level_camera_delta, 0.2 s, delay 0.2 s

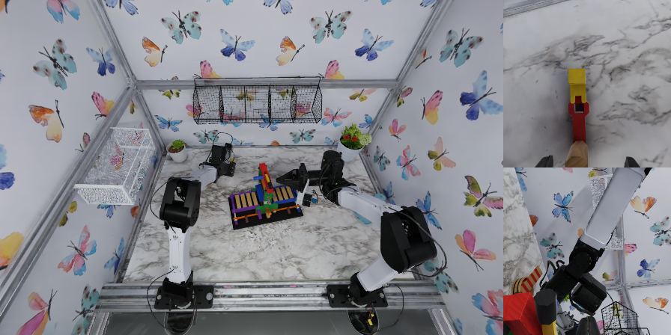R 100 613 438, -100 4 -5, -4 -99 16, 0. L -112 815 665, 20 73 66, 96 0 -29, 47. Camera 881, 0 78 63, 100 0 0

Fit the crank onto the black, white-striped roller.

R501500501500501500500 L497514515501497500501
